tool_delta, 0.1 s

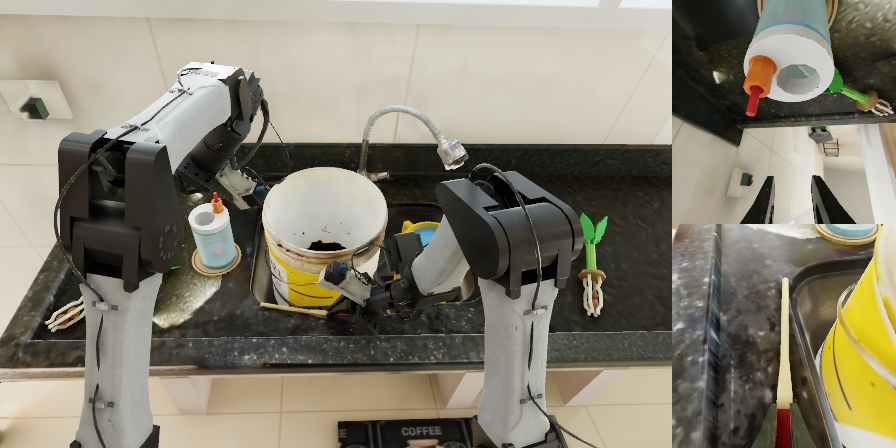R 19 687 436, -79 60 12, 16 1 99, 10. L -243 487 570, -54 81 20, -24 8 -97, 28. Camera 702, 3 71 70, 100 -4 0

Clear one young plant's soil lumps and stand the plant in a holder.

R500500500500500500490 L491525521493514477505
